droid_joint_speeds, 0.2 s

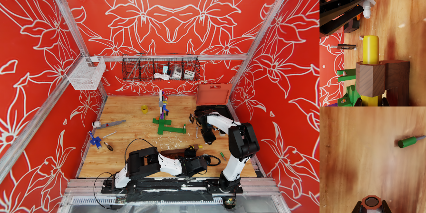R joints 18 104 71 -75 13 102, 249 -265 57, -22 -30 -93, -96 -8 25, 21. L joints -81 119 66 8 -53 39, 201 -136 57, 85 -29 -44, -47 -5 -88, 23. Camera -138 59 881, 65 1 -76, 0 -100 -1

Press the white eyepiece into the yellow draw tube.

[0.10, -0.03, -0.06, -0.02, 0.00, 0.13, 1.00, 0.00, 0.00, 0.00, 0.00, 0.00, 0.00, 0.86]
